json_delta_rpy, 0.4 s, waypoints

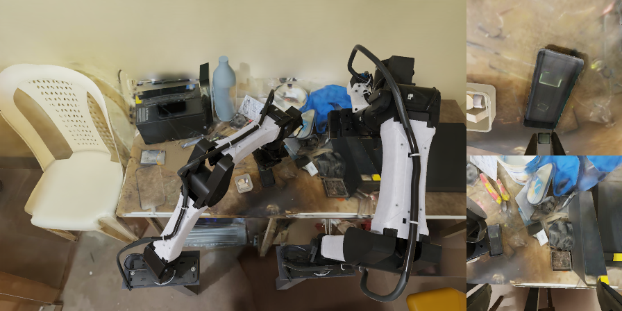R 269 -282 308, 47 -2 -88, -3 -100 1, 92. L 303 -107 69, 1 -1 -100, 36 -93 1, 10. Camera -127 27 845, 53 -2 -85, -5 -100 0

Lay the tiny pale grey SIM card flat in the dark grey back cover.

{"right": {"position": {"x": 0.0, "y": 0.1, "z": 0.2}, "rotation": {"roll": 0.1, "pitch": 0.0, "yaw": -0.1}}, "left": {"position": {"x": -4.3, "y": -5.8, "z": -36.0}, "rotation": {"roll": 0.9, "pitch": 1.5, "yaw": -0.5}, "grip": 0.06}}
